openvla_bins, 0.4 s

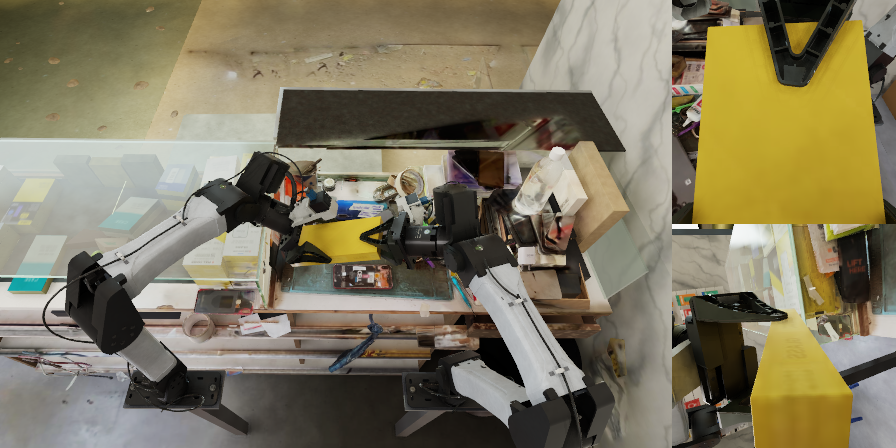R 62 33 752, -87 1 49, 39 63 67, 21. L -15 33 780, 85 41 34, -15 79 -59, 91. Camera 938, 1 -56 -83

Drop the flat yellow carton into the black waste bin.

132 128 128 130 131 129 27 123 124 125 127 129 127 255
